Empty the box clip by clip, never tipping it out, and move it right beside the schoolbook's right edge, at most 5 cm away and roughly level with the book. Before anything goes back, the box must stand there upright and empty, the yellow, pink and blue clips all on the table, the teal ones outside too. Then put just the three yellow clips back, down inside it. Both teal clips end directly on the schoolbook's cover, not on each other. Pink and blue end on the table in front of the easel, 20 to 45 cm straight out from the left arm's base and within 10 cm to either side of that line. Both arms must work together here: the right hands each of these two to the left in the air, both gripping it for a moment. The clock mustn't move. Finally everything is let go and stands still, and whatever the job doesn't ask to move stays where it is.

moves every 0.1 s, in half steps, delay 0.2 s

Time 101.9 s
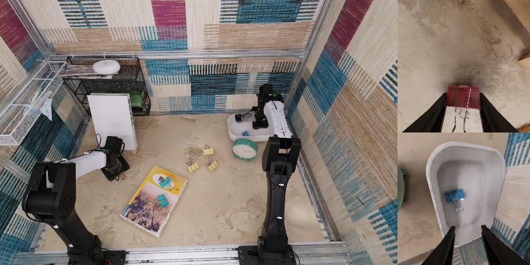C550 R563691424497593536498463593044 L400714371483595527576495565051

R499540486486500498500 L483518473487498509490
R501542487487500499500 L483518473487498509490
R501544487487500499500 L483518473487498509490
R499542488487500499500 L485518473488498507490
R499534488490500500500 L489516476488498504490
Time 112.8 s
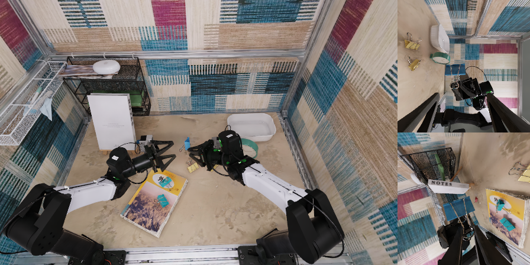C550 R484663365418538543522590462018 L470657364588501547501400502079

R497490502507500502490 L498506501
L498506501
L498506501
R501504502 L498506501
R501504502 L498506501
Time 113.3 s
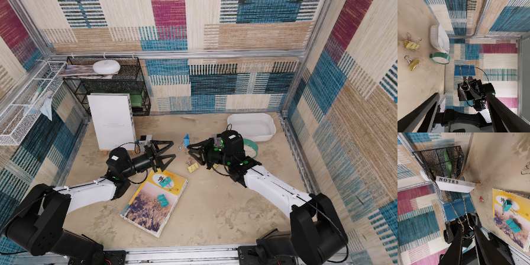C550 R484658365417532545518593468018 L470657364588501547501400502079

R501504502 L498504501
R501504502
R501504502
R500504500
R500504500 L519496519499498498500
R500504500 L537492537498494494500
L558490549498496494500
R500504500 L569488553500496493500
L558484545502496493500
L544484537504496495500
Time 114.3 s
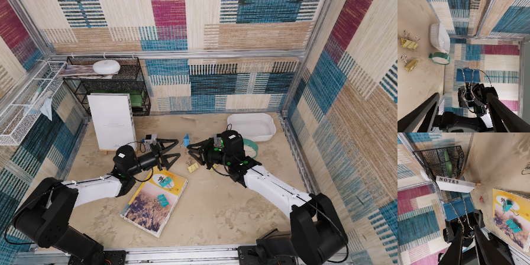C550 R484658365417532545519593469018 L478659368588502547500400505079

L529484526505498496500
L523484521505498496500
L516488515
L512492513
L509494513
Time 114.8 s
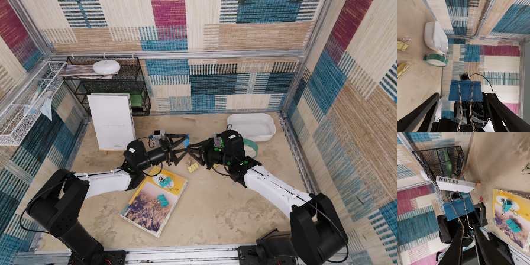C550 R484658365417532545519593469018 L483657371588501547498400505079

L509492513
L509492513
L508492511
L506494508
L505496504
L504494502
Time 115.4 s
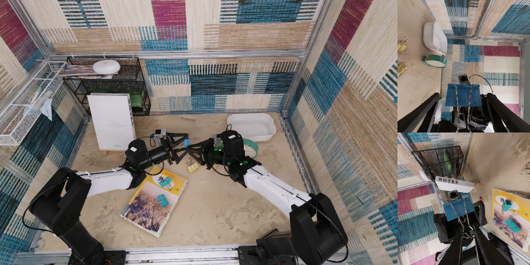C550 R484658365417532545519593468018 L484657372588501547498400504079

L501494502
hold
hold
L500500500500500500460
L500500500500500500460
